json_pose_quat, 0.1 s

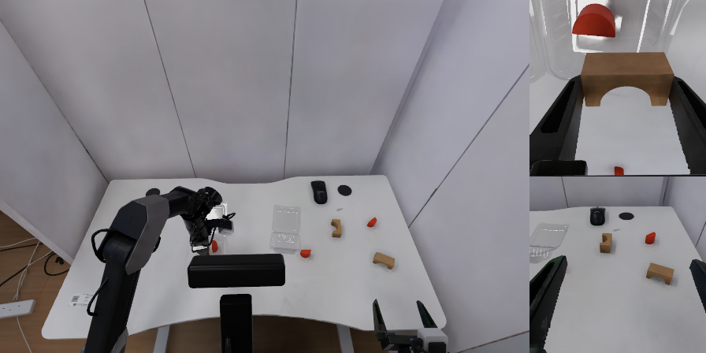R 130 -335 241, 100 -2 -9, -2 -100 -2, 92. L 362 162 78, 0 0 -100, -98 -18 0, 59. Camera -46 -36 891, 66 0 -75, 0 -100 0
{"right": {"position": [0.130, -0.335, 0.241], "rotation": [0.001, 0.736, -0.013, 0.676], "gripper": 0.092}, "left": {"position": [0.362, 0.162, 0.078], "rotation": [0.001, 0.768, -0.641, 0.000], "gripper": 0.059}}

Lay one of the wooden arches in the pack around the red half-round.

{"left": {"position": [0.363, 0.156, 0.074], "rotation": [0.001, 0.748, -0.664, 0.000], "gripper": 0.053}}
